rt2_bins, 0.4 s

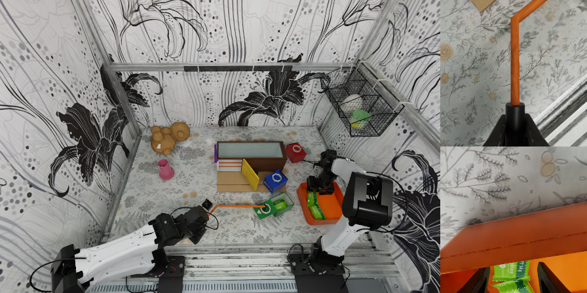R 289 -382 43, 2 0 -100, -19 -98 0, 54. L 125 148 92, 38 -29 -88, -66 -75 -4, 17. Camera -146 69 908, 64 -1 -77, -2 -100 0

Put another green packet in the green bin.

0 122 129 118 130 133 128 97 128 128 128 128 128 128 255
